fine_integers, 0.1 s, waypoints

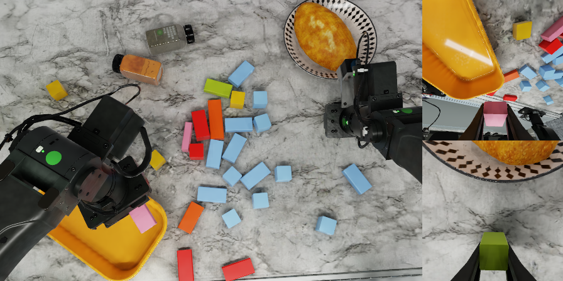R 376 -283 27, 38 0 -93, 1 -100 0, 29. L 208 125 148, -12 -16 -98, 50 -86 8, 28. Camera 152 -3 749, 25 -1 -97, -6 -100 0
37642,-28338,2678,30790,109,6061,2861,20754,12490,14804,29031,7745,-2450,2819

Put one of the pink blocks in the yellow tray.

37899,-28302,2994,30831,-72,6265,0,19095,15286,10681,27038,10849,-1683,0
